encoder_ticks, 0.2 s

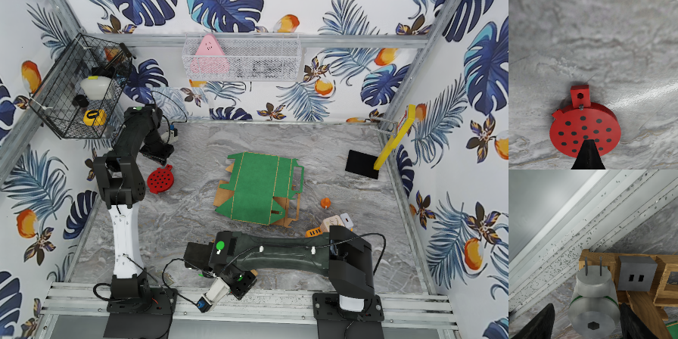R joints 81 104 82 -69 -2 -57, 42 21 106, -5 -2 -100, 67 74 -5, 60. L joints 3 140 131 -81 0 23, 470 331 71, -2 0 -100, -34 -94 0, 0. Camera -116 -43 903, 56 3 -83, 3 -100 -1
2975,3230,2979,1258,2026,1405,60,2086,3644,3534,1124,2048,2315,0

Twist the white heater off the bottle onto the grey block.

2910,3140,2917,1341,1879,1330,60,2086,3644,3534,1124,2048,2315,0
